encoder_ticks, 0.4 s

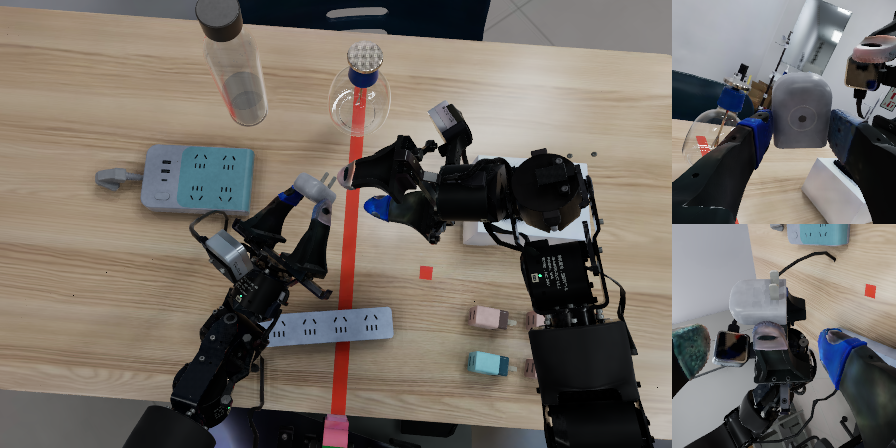R joints 33 18 -20 69 89 -16 -77, 339 -2 213, 9 88 -46, -12 -45 -88, 66. L joints -3 -9 25 59 -24 -28 -48, 337 48 191, 83 -43 34, -55 -72 42, 36. Camera 158 18 769, 25 0 -97, 7 -100 2
2422,2257,1825,2839,3062,1866,1176,66,2011,1943,2330,2718,1780,1726,1496,36

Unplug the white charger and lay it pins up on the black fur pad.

2405,2226,1862,2850,3033,1852,1175,67,2011,1943,2330,2718,1780,1726,1496,23
